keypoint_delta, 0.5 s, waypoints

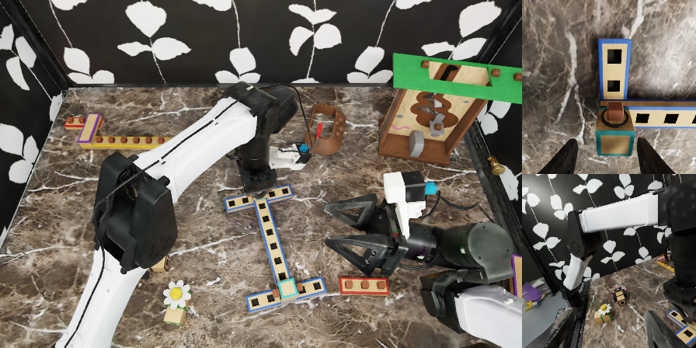R 105 469 202, -98 -14 16, 10 37 92, 65. L -16 640 375, -1 100 0, 25 1 -97, 56. Camera 712, -1 85 53, 100 1 0

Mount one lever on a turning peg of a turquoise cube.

R500500500500498496500502504 L443455506526503517502496518
